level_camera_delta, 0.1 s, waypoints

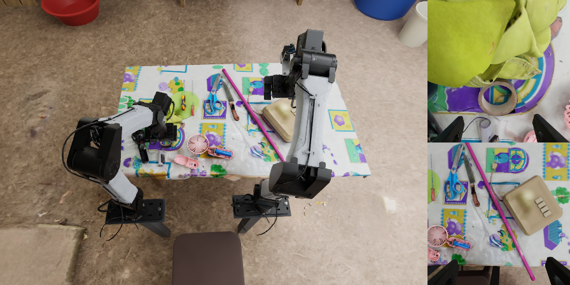R 220 574 483, -2 89 45, 100 1 2, 93. L -195 842 463, 0 99 16, 100 -1 4, 76. Camera 885, 1 88 47, 100 -1 0

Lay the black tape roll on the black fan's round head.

R499491494503500500501 L499500499500500501499
